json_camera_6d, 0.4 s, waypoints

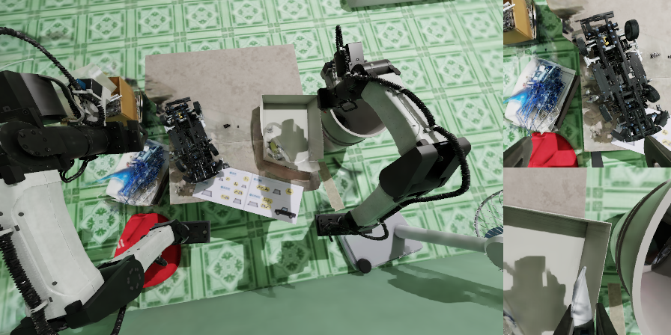R 261 -233 672, -8 -5 100, 98 -16 7, 17. L -317 -81 454, -3 -26 97, 100 -6 1, 94. Camera 962, 1 -20 -98
{"right": {"position": [0.261, -0.233, 0.672], "rotation": [-0.154, -0.986, -0.064, 0.985, -0.158, 0.074], "gripper": 0.017}, "left": {"position": [-0.317, -0.081, 0.454], "rotation": [-0.051, -0.965, -0.259, 0.998, -0.056, 0.012], "gripper": 0.094}}

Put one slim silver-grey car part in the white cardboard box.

{"right": {"position": [0.196, -0.181, 0.712], "rotation": [-0.144, -0.989, 0.016, 0.989, -0.143, 0.043], "gripper": 0.000}, "left": {"position": [-0.317, -0.081, 0.454], "rotation": [-0.051, -0.964, -0.259, 0.998, -0.056, 0.011], "gripper": 0.094}}
